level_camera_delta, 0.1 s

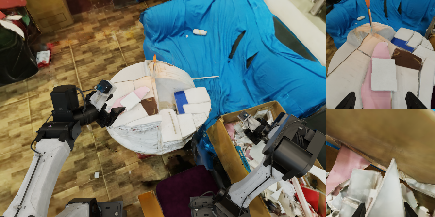R 385 905 357, -12 82 56, 72 -32 62, 46. L -170 636 342, 58 53 62, 71 6 -71, 64. Camera 1044, -1 89 45, 100 1 0

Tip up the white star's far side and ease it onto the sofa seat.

R497471505521498503454 L484472483504502499499
